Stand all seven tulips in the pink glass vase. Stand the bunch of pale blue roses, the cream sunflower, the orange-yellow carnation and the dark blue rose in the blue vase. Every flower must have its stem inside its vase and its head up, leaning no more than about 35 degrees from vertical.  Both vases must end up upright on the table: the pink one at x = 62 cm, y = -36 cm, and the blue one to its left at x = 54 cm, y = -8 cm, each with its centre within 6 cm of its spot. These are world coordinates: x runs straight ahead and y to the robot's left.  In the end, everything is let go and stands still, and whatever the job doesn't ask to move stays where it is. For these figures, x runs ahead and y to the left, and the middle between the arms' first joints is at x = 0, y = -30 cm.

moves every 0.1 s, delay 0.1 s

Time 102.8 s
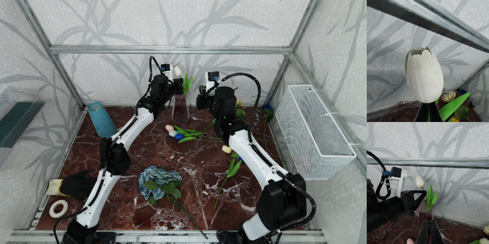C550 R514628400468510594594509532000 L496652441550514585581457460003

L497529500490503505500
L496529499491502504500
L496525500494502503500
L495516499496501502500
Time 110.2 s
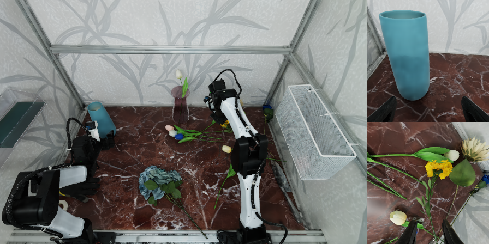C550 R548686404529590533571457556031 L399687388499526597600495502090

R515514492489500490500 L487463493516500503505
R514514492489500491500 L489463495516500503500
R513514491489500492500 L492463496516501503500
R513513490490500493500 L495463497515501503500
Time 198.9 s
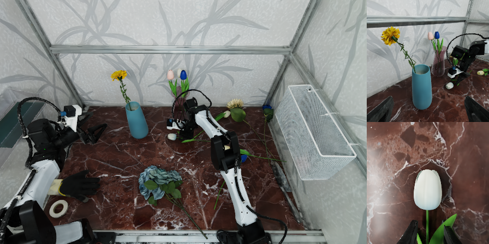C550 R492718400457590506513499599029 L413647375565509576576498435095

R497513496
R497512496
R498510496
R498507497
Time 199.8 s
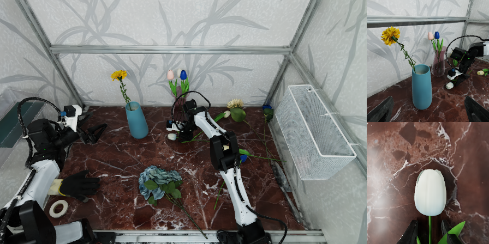C550 R491720399458591505514501599029 L413647375565509576576498435095

R499501499500500500472
R500502498499500500489
R500501498
R500501498
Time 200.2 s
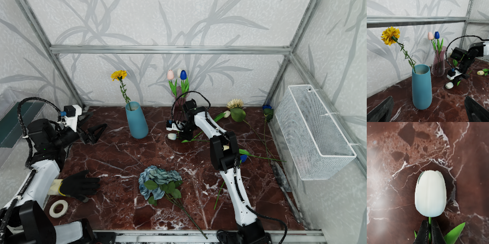C550 R491720400458590505514501599002 L413647375565509576576498435095

R501501498
R501499498
R500498498
R500492498
R500485497
R501471493
R500456491
R500442490
R499426490504500502499
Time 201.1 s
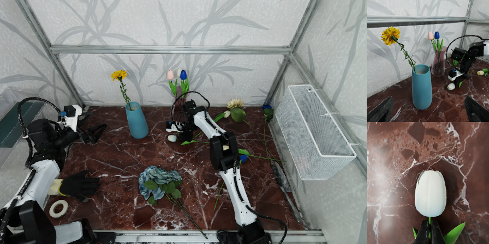C550 R491719395460592499514507599002 L413647375565509576576498435095

R499430495507500503499
R500437500508500503499
R501449503508500503499
R501461504507501503499
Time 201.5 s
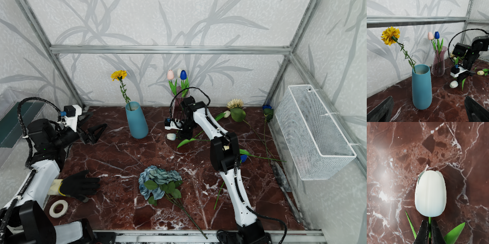C550 R491710393460592499513507599002 L413647375565509576576498435095

R501466504506501502499
R501466505507501503499
R501467505507500503499
R501471506507500502499
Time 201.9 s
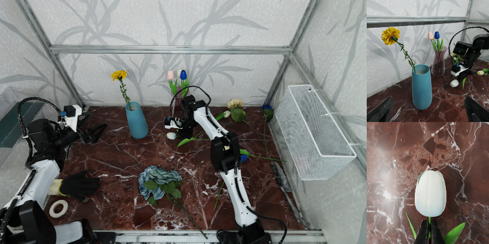C550 R491706393459591501513505599002 L413647375565509576576498435095

R501482505504500502499
R501496503
R501506500
R500509498
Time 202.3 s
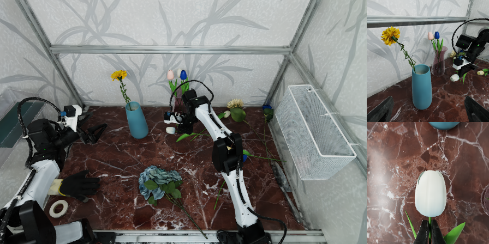C550 R490699394457590505513500599002 L413647375565509576576498435095

R500509499
R500508499
R500508499
R500508499
R500508499
R500508499
R500508499
R500503500499500501499
R500498501500501503499
R501482504502503508499
R502467507505505513499
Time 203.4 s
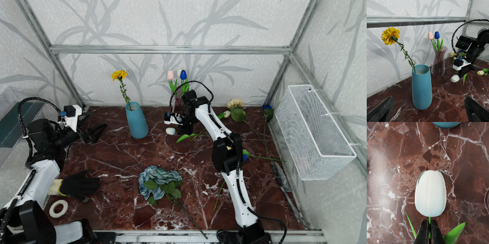C550 R490702393456590503513503599002 L413647375565509576576498435095

R502443512509507520499
R502419516513509525499
R498421516514507522499
R496418515515506523499
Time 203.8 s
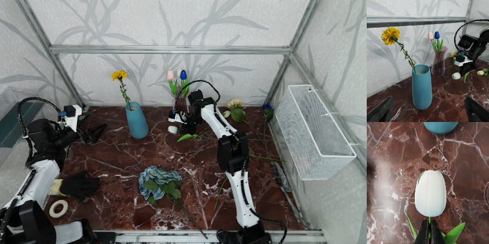C550 R493692396444582509520503598002 L413647375565509576576498435095

R495422513513506524499
R497422511512508526499
R500415513513509528499
R500426511512507522499
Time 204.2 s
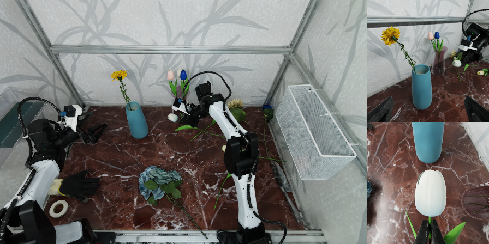C550 R493678398430569518527502596002 L413647375565509576576498435095

R499421512514506523499
R498419511514506524499
R500414510513508527499
R501425508512506521499
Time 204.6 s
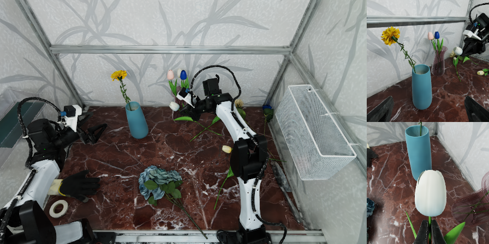C550 R493664402419552528533502594002 L413647375565509576576498435095

R503418508514507523499
R502414508515507524499
R502428505513506520499
R504419506515506521499
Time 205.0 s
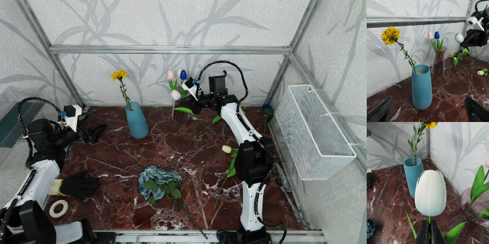C550 R493651405414535536540503592002 L413647375565509576576498435095

R506413506516507523499
R506424503514506519499
R507417503515507521499
R508410502516508524499
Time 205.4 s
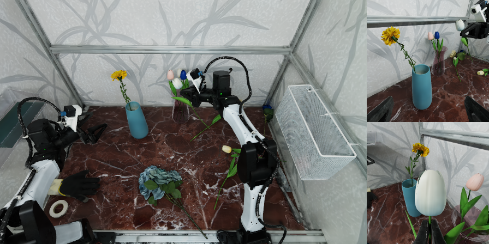C550 R493639408411519543544505590002 L413647375565509576576498435095

R508422499514507519499
R510416499515508521499
R510428497513508516499
R511419498515509520499
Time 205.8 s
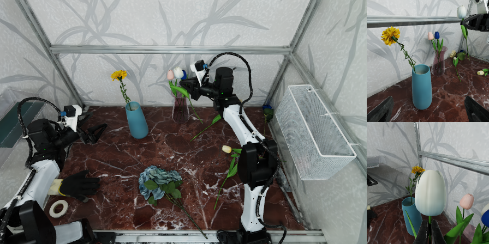C550 R493628411411502546546508588002 L413647375565509576576498435095

R512410500516511523499
R512418498515510520499
R512414500517510522499
R512416504516511525499
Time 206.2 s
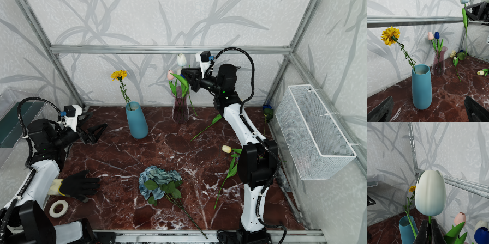C550 R495613412415486552551509586002 L413647375565509576576498435095

R506433514519509523499
R500455520519507520499
R497477523517505516499
R500486516511504512499
